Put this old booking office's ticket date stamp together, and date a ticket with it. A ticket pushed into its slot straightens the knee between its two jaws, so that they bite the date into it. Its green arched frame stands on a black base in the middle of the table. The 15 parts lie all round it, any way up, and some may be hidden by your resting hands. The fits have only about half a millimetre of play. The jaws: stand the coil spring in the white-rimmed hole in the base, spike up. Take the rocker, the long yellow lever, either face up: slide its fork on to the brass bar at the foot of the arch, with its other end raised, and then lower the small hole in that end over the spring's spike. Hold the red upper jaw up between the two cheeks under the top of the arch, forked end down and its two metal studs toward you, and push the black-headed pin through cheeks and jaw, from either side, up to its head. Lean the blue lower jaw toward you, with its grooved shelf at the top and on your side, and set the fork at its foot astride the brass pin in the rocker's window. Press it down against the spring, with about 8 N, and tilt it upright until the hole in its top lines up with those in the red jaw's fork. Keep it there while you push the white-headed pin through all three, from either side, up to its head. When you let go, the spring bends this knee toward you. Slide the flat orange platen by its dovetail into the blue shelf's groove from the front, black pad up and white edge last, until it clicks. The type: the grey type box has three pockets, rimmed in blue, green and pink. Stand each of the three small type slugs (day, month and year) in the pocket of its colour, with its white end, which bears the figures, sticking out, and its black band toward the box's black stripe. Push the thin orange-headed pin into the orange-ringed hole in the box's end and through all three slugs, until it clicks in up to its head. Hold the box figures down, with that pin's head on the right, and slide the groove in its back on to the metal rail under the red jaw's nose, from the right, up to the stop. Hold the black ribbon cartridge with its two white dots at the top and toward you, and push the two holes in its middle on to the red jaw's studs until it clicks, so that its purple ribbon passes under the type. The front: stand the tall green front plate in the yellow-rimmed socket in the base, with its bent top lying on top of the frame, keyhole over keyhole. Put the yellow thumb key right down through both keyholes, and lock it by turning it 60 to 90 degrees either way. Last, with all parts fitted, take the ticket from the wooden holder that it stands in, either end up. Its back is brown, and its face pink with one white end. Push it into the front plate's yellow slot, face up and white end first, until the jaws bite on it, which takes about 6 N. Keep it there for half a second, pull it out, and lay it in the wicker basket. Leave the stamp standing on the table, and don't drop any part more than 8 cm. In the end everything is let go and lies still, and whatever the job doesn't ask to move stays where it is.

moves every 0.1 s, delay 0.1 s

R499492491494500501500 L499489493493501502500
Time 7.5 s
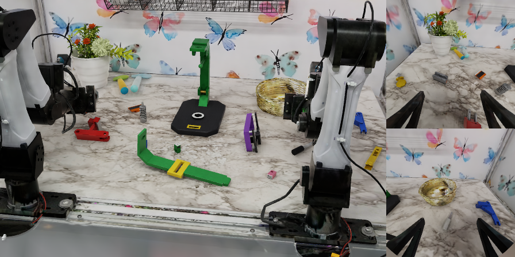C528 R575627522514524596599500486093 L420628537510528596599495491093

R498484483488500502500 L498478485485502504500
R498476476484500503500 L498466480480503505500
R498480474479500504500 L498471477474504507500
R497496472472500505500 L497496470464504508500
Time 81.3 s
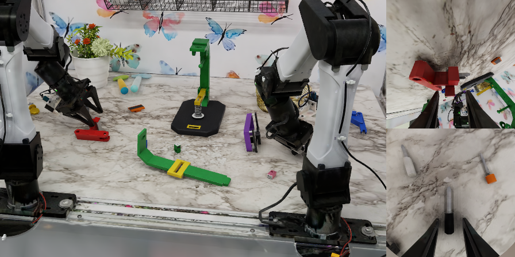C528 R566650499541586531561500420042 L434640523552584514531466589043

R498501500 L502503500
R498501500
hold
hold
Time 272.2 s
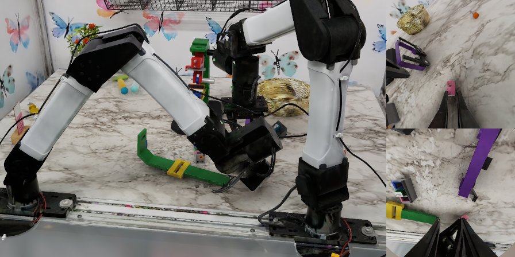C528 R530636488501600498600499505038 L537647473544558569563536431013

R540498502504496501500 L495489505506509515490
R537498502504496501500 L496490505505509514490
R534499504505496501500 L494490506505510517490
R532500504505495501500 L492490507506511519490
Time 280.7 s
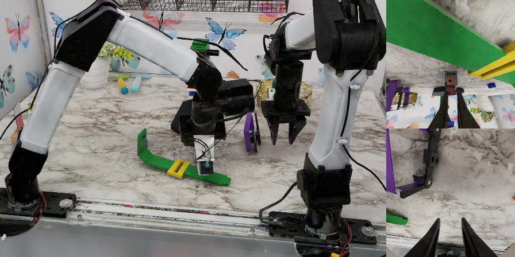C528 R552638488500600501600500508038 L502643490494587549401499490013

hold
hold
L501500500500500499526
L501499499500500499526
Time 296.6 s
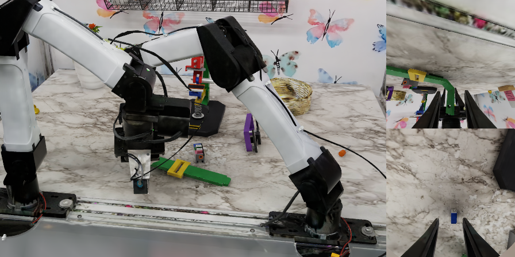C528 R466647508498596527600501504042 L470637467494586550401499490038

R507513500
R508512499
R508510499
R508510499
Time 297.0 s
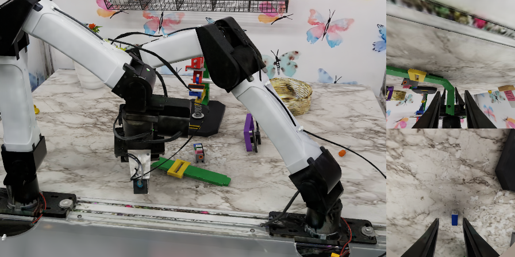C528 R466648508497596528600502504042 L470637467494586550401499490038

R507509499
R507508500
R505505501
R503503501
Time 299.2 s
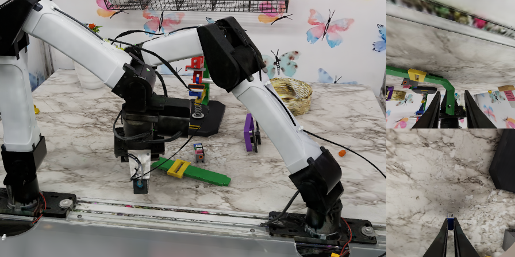C528 R468647508500597526600499504010 L470637467494586550401499490038

R499482501
R498482502
R497482502502500503491
R497482503502500503491
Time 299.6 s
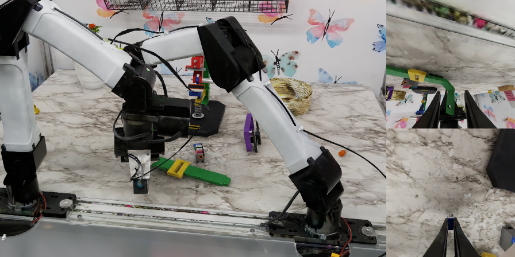C528 R468646508501597525600498504010 L470637467494586550401499490038

R497483503502500503491
R497484502502500503491
R498487501
R499491500
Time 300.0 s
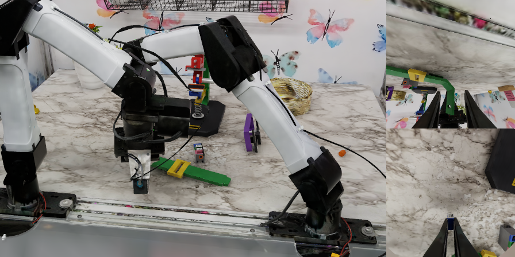C528 R468644509500597526600499504010 L470637467494586550401499490038

R499495500
hold
R500503500
R500503500
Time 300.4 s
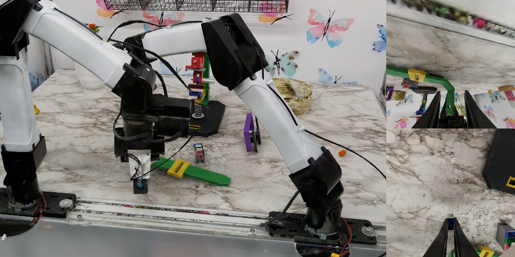C528 R467641509498596527600501504010 L470637467494586550401499490038

R500503500
R500503500
R500503499
R500503499
R500503499
R501503499
R501503499
R508496498499502499491
R515489497499504499491
R529487494499507500491
R541486493499510500491
R536487497500510501491
R533496500501510503491
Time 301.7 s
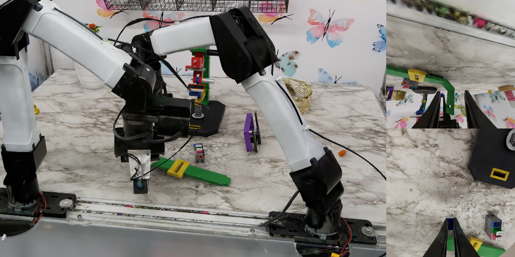C528 R476639505502597524600498499010 L470637467494586550401499490038

R530507499501510503491
R528513497500509502491
R520513501501508503491
R512512504503507504491
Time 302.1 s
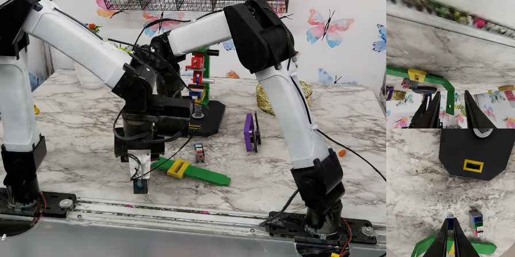C528 R488642504505597522600497491010 L470637467494586550401499490038

R509511503503506504491
R505511503502505504491
R503508505503505503491
R501505505502504503491
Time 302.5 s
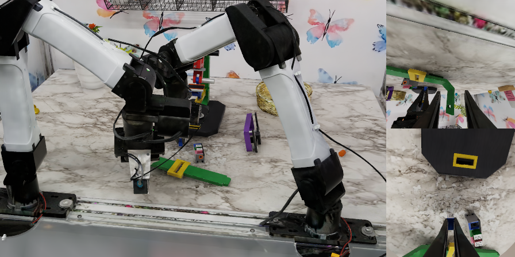C528 R491646503505597522599497487010 L470637467494586550401499490038

R500505504502503503491
R500506503502503502491
R501507502501503501491
R501507502
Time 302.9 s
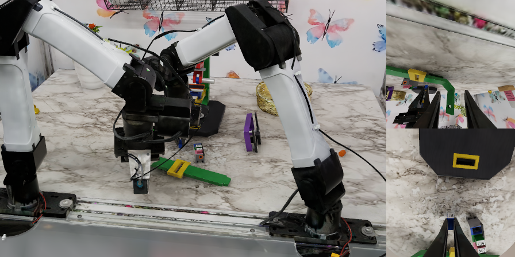C528 R491648504504597523599499486010 L470637467494586550401499490038

R501509502
R502510501
R502510501
R503509500
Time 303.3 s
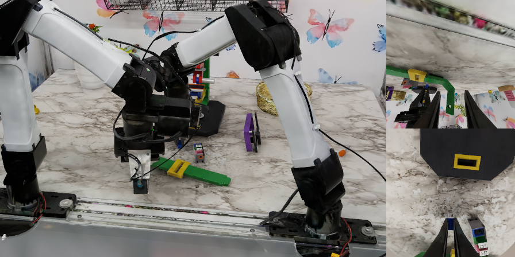C528 R491648504503597524599500485010 L470637467494586550401499490038

R503509501
R503509500
R503508500
R503508500
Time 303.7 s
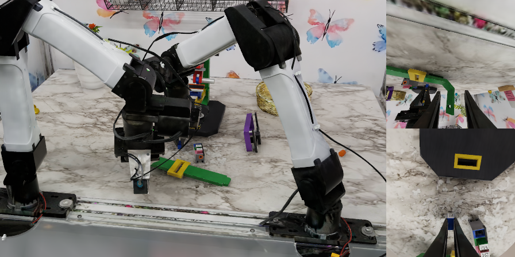C528 R491649504503597525599501485010 L470637467494586550401499490038

R503507500
R502506500
R502504500
R501503500
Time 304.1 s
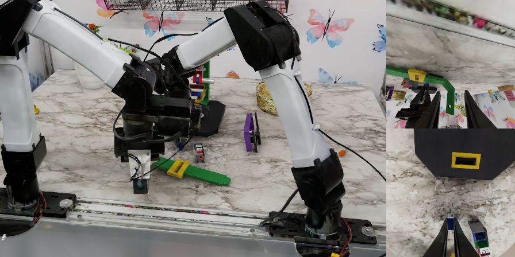C528 R491650504503597524599501484010 L470637467494586550401499490038

hold
hold
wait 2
R500499500500499500526
R500499500501499500526
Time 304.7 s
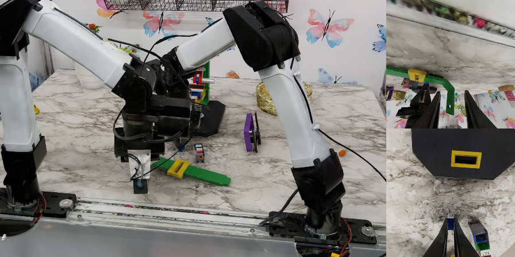C528 R491650504504597524599500483012 L470637467494586550401499490038

R500499500501499500520
hold
R499492499
R497487497
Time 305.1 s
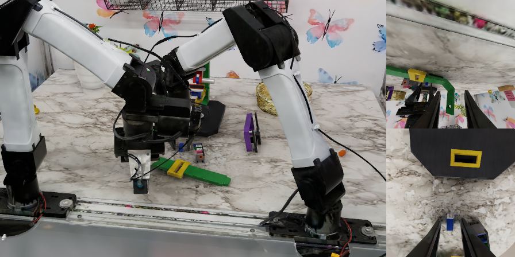C528 R491651504504597524599500483035 L470637467494586550401499490038

R497476493
R496464492
R496464494
R494467497502499503500
R495475498502500503500
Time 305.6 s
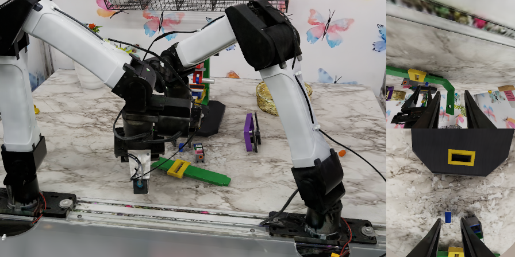C528 R492647503505597523599499484035 L470637467494586550401499490038

R496482498
R495484499
R494483500502500502500
R494484500502499503500
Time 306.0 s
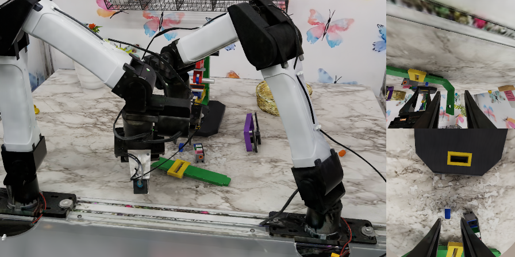C528 R492645502505597523599498483035 L470637467494586550401499490038

R495488500502499502500
R498494499
hold
R500503499
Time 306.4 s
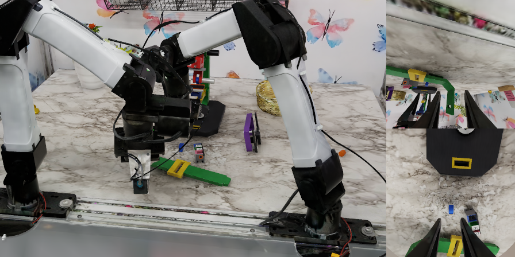C528 R491641502503597525599501484035 L470637467494586550401499490038

R500502500
R500503500
R500502500
R500502500
R500502500
R500502500
R500502500
R500502500
R500500497503501499500 L499498490
R500499495506501499500 L498497482
R500499495507501499500 L498496482
R501497493509501499505 L497497482
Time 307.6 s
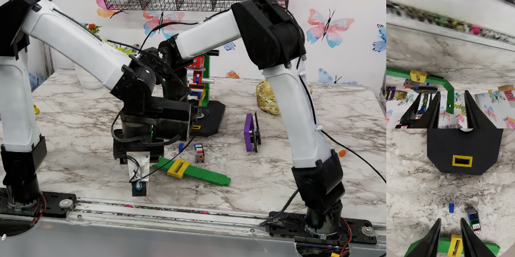C528 R490642501505596526599500485035 L469637464495586550400499491038

R501493495512502500505 L497498484
R501492495513502500500 L498498483
R500492496512502500500 L498498485
R500494500510503500500 L499498488
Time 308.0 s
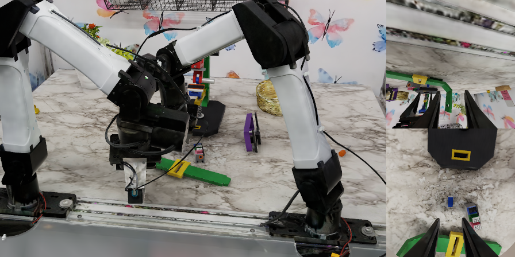C528 R490642497506594534599499485039 L468637459494586551400498492038

R501496501510503500500 L499498489
R503497499510503500500 L500499489
R503497498511502500500 L500499488
R502495500509502501500 L500499491
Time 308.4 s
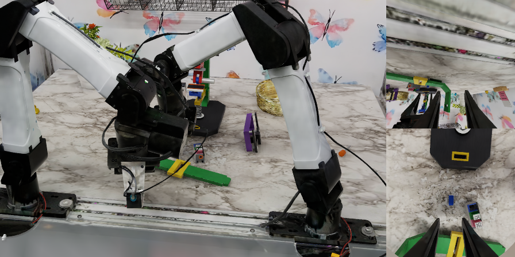C528 R490642496508591541599498484039 L468638456494586551400499491038

R501495503509502501500 L500498494
R502496504508502501500 L500497497
R503497503507502500500 L501497497
R503497502505502501500 L501497497
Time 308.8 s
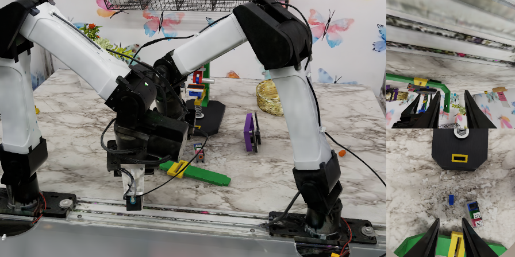C528 R489642495509588547599499484039 L468638455494586550400499490038

R502496502504501501500 L501498497
R503497502503501501500
R503497502
R502497501
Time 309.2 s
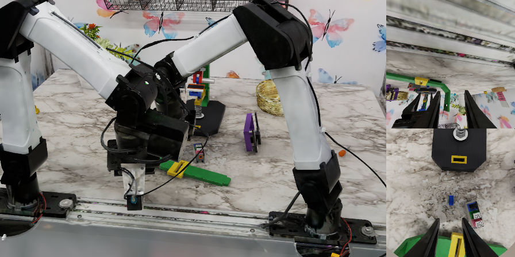C528 R490641495509587549599499483039 L468637454494586550401499490038

R501497501
hold
hold
hold
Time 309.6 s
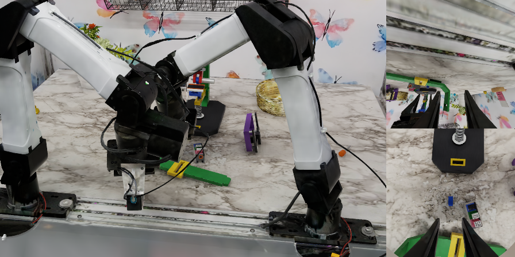C528 R490640496508586550598501483039 L468637454494586550401499490038

hold
R502505502
R503508505
R503512507
R501514509
R501516510
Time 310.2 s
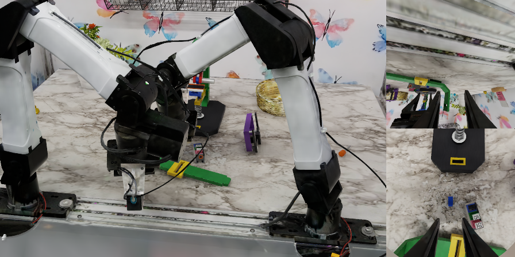C528 R490642496508586551598502482039 L468637454494586550401499490038

R502518510
R502522508498499497500
R503523507498499497500
R503521505497499497500
